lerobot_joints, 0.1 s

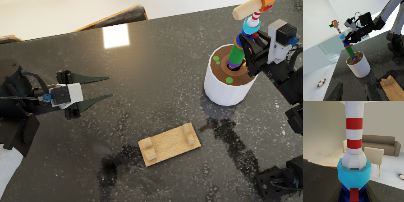R joints 8 53 26 31 -8 0, 340 -272 303, 96 29 7, 29 -96 1, 30. L joints -19 78 65 -4 71 43, 272 87 350, -1 -99 -10, -90 5 -44, 35. Camera 5 8 844, 39 -2 -92, -24 -97 -8
{"right_j1.pos": 8.3, "right_j2.pos": 53.3, "right_j3.pos": 26.5, "right_j4.pos": 31.0, "right_j5.pos": -8.2, "right_j6.pos": 0.0, "right_grip.pos": 32, "left_j1.pos": -19.0, "left_j2.pos": 78.4, "left_j3.pos": 64.5, "left_j4.pos": -3.9, "left_j5.pos": 70.7, "left_j6.pos": 43.0, "left_grip.pos": 38}

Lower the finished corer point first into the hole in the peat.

{"right_j1.pos": 8.5, "right_j2.pos": 55.0, "right_j3.pos": 23.5, "right_j4.pos": 33.9, "right_j5.pos": -8.0, "right_j6.pos": -0.3, "right_grip.pos": 0, "left_j1.pos": -19.0, "left_j2.pos": 78.4, "left_j3.pos": 64.5, "left_j4.pos": -3.9, "left_j5.pos": 70.7, "left_j6.pos": 43.0, "left_grip.pos": 39}
